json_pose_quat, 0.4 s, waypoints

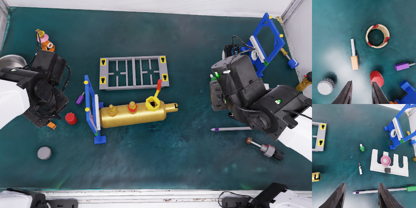R 299 -200 195, 68 -13 -72, 0 -98 18, 52. L 269 299 91, 20 26 -94, 78 -62 0, 28. Camera -14 21 724, 44 -5 -90, -2 -100 5
{"right": {"position": [0.299, -0.200, 0.195], "rotation": [0.082, 0.927, 0.033, 0.364], "gripper": 0.052}, "left": {"position": [0.269, 0.299, 0.091], "rotation": [0.074, -0.889, -0.428, -0.149], "gripper": 0.028}}

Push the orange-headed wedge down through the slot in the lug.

{"right": {"position": [0.280, -0.265, 0.200], "rotation": [0.054, 0.964, 0.038, 0.259], "gripper": 0.053}, "left": {"position": [0.258, 0.317, 0.056], "rotation": [0.070, -0.861, -0.489, -0.119]}}
